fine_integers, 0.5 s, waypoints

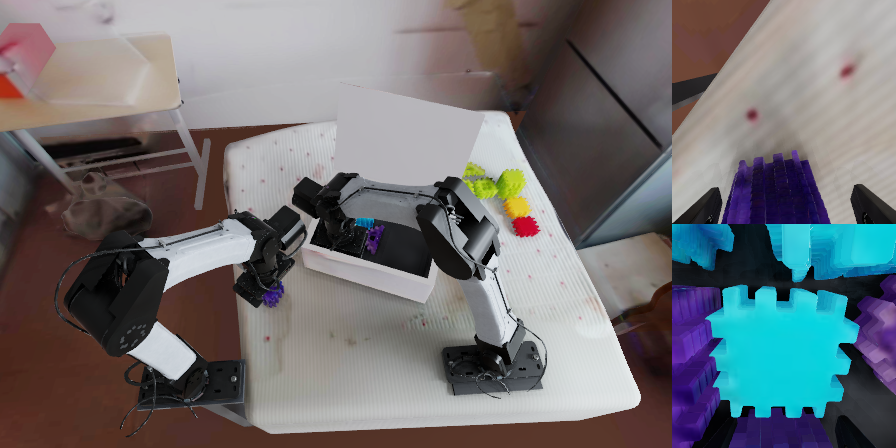R 273 -21 26, 7 -7 -99, -37 -93 4, 62. L 194 158 31, 6 8 -100, 77 -64 0, 81. Camera -172 22 865, 53 -3 -85, -7 -100 -1
27282,-2080,2597,30230,-5831,1276,6150,19406,15806,3121,-28009,-13172,-1348,8059

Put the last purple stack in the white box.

27350,-3767,14177,30591,-5815,1523,6252,18983,16077,2216,-28025,-13023,-1289,6420
